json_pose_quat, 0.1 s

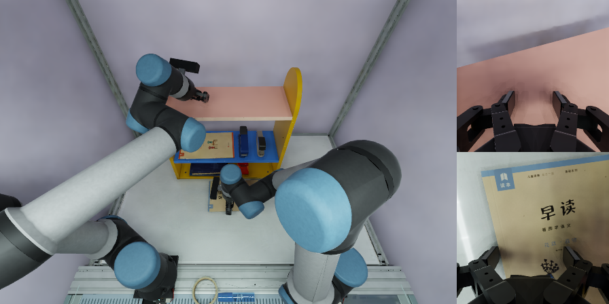R 299 28 14, 11 0 -99, 99 -13 10, 84. L 519 153 438, 64 -23 -73, -34 -94 0, 50. Camera -133 32 898, 64 1 -77, 0 -100 -1
{"right": {"position": [0.299, 0.028, 0.014], "rotation": [0.036, 0.752, 0.657, 0.039], "gripper": 0.084}, "left": {"position": [0.519, 0.153, 0.438], "rotation": [0.062, 0.917, -0.160, 0.359], "gripper": 0.050}}

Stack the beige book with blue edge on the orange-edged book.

{"right": {"position": [0.306, 0.027, 0.014], "rotation": [0.035, 0.753, 0.656, 0.039]}, "left": {"position": [0.519, 0.152, 0.431], "rotation": [0.060, 0.920, -0.161, 0.353]}}
